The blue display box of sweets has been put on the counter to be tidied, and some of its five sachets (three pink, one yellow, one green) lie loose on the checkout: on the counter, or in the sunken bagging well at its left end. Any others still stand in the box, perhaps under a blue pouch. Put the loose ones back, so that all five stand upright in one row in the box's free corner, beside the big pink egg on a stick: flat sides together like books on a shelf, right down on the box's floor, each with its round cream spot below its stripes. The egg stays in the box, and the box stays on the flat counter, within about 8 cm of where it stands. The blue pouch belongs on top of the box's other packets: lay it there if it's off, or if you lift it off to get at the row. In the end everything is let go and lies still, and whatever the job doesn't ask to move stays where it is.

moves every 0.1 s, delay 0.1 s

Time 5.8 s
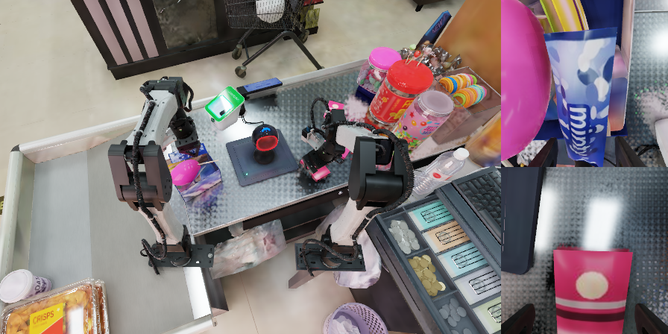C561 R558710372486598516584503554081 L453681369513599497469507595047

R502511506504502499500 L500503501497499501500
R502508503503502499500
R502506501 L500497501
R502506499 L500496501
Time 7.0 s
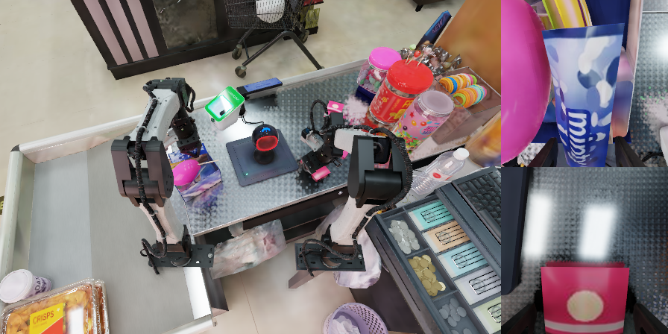C561 R558712374486597521585501552080 L453682369513599494468510594047

R501502497
R501502497
R501502497
R501502497
R501502497
R501502497498500500472 L499500501500500500477
R501502497499500500472 L499500501500500500477
R501501497498500500486 L499500500500500500488
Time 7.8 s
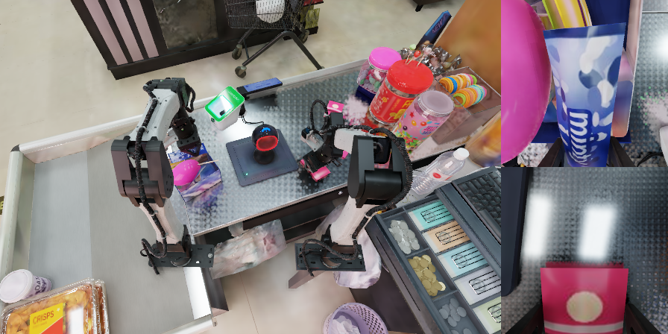C561 R558712374486597521585501552058 L453681369513599494468510594026

R501502496498500500495
R501502496498500500495
R500502497498500500495
R500489497498500500505 L498492502504500500500
R500476497 L498483504508500500500
R496453495499501504500 L491478521509500501500
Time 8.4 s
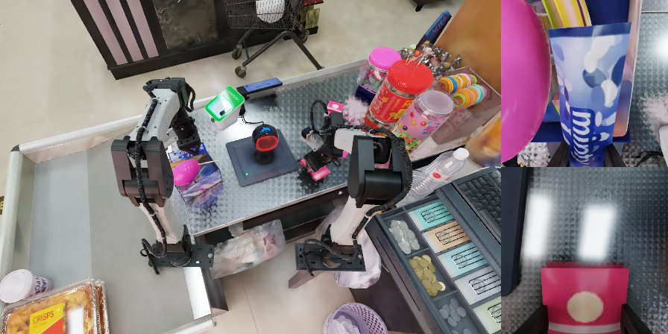C561 R558712374486597520585501552058 L453681369513599494468510594026

R492431494499503507500 L484473538510500501500
R483410496502505514500 L477477552507499503500
R472400495503507520500 L471492554501499504500
R459403489499508525500 L472513548496500505500
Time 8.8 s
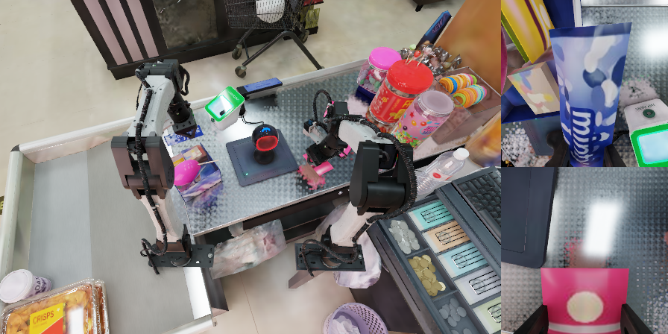C561 R555690373479596519587509548058 L447674388510599506465498594026

R451408484496509527500 L474524542496501505500
R440416486493510527500 L480539528496501504500
R429420488492509526500 L484549519497501504500
R419431493491509524500 L488556514499501503500
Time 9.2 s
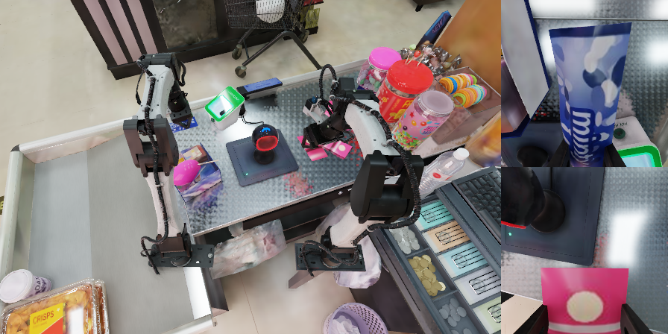C561 R542671372464592517587526541058 L442684396507600499465503594026

R415443498489510522500 L489562517501501503500
R413459503486511520500 L490558518502501502500
R414467507485512518500 L491550518502501502500
R417468509487512517500 L492537515501500501500
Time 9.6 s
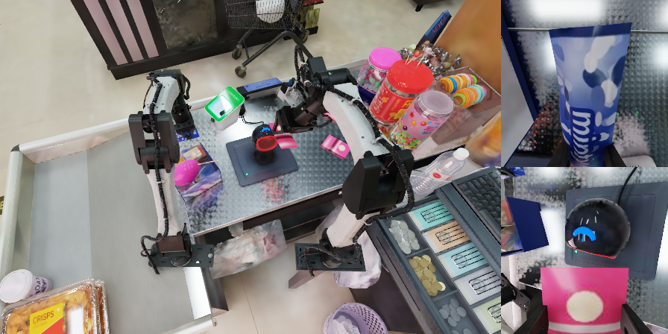C561 R516660373452587510585543532058 L441701398506600495465507593026

R420467510489512516500 L493529512500500501500
R437469508492511515500 L493520508
R452472506494509513500 L493511507
R472476503497506510500 L493504508503500501500
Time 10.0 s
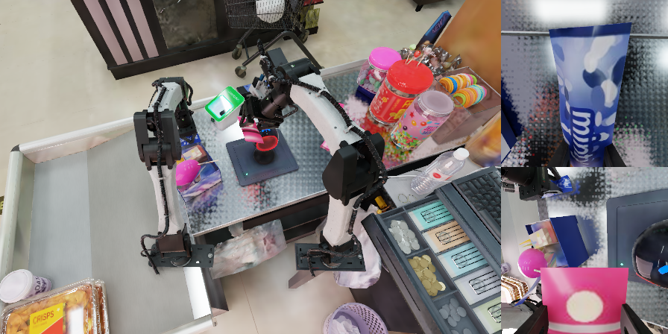C561 R495657374447585504584552518058 L441708399505599491465510593026

R482476504500504509500 L493502508504500501500
R488478502502501508500 L494502507504500500500
R489479501503500507500 L494502507504500500500
R489479501503499507500 L495502505
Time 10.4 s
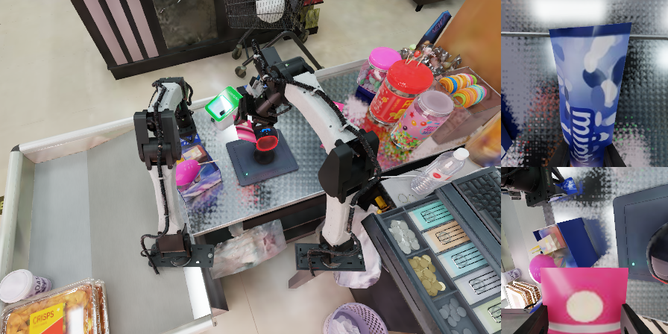C561 R494657375446584505584553512058 L440708400505600494465508593026

R489479501504498507500 L496502502
R490482501503498506500 L499502499
R494489500502498504500 L500502497
R497494500 L500500497
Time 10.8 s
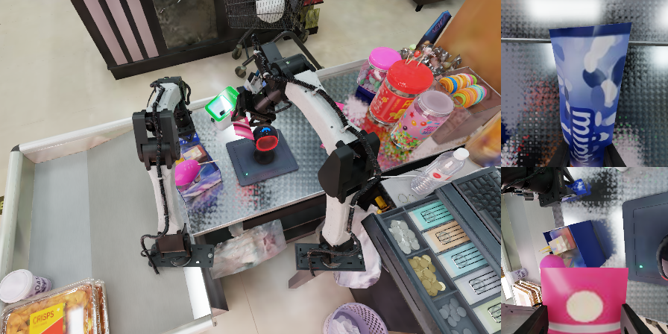C561 R491652375441581506581557515058 L439709401505600495465506593026

R499498500 L500498499
L500497500
L500497500
L500497500
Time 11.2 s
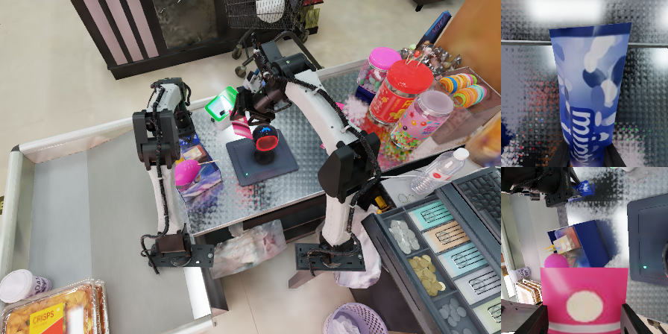C561 R491651375441580506580558515058 L439709400505600495465507594026

L500498500
L500498500
L500498500
L501502500499500500500
L501506500498500500500
L501506500498500500522
L501505500498500500522
L501505500498500500513
L501505500
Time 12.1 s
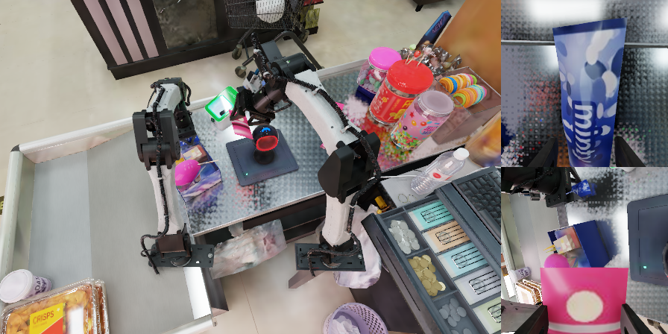C561 R491651375441580506580558515058 L439709400505600495465507594047

L501505500
L501505500
L501494500501500500500
L501482500504500500500
L504463499508501501500
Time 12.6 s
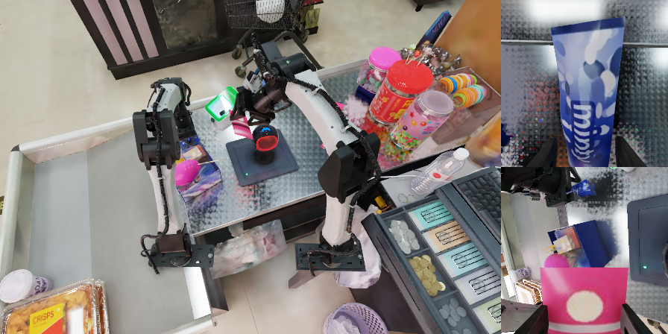C561 R491651375441580506580558515058 L439709401505600495465507594048

L507445498512502502500
L520424494518506506500
L533414488520509510500
L544414477522513512495
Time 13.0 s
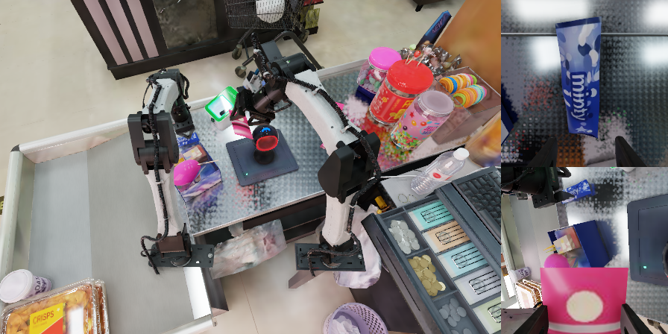C561 R491651375441580506580558515058 L442692401500600509469491595048

L546420469524514512495
L539426454527513513493
L535425450533513513500
L537426444539513514500
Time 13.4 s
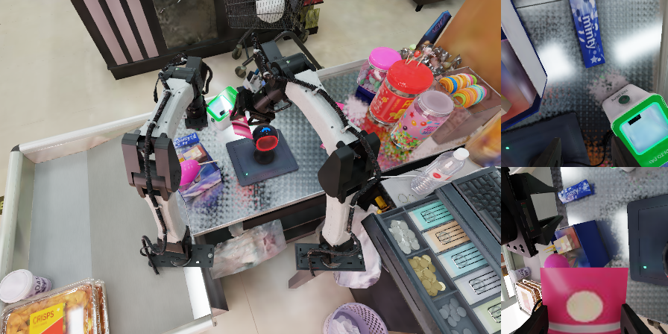C561 R491651375441580506580558515058 L460666383490593535496464593040

L539427442543513514500
L539434442545513514500
L538438445547512514500
L537450451549512514500
